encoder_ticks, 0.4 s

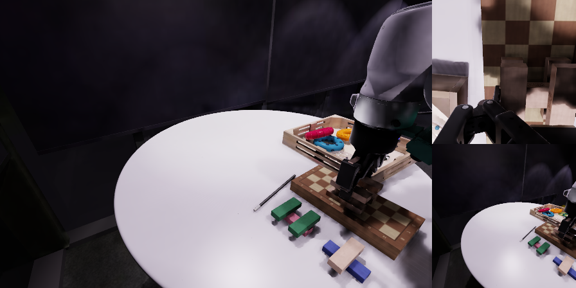R joints 25 1 -8 -146 -2 146 15, 437 131 54, -1 0 -100, -10 100 0, 75. Camera 257 557 387, 78 -38 -49, -46 -89 -4
2331,2060,1952,391,2022,3705,2221,75

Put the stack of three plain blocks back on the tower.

2330,2061,1952,393,2023,3705,2214,88
